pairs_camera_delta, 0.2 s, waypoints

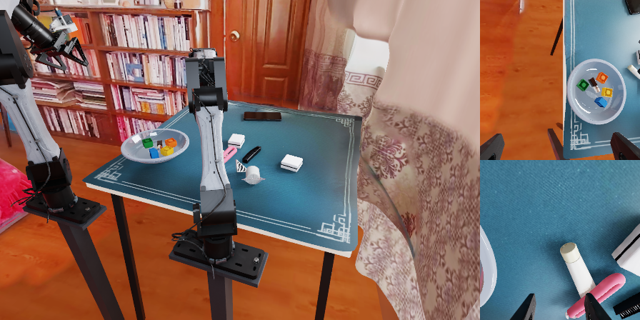R -110 -103 978, -1 86 51, 98 -10 19, 45. L -509 -291 850, 35 45 82, 92 0 -39, 95. Camera 515, 0 -84 -54

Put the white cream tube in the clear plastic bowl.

R: position x=+20 y=-3 z=-7 rotation rx=+1.2 ry=-12.3 rz=-8.1 grip=+1 | L: position x=+0 y=+0 z=+0 rotation rx=+0.1 ry=+0.1 rz=+0.2
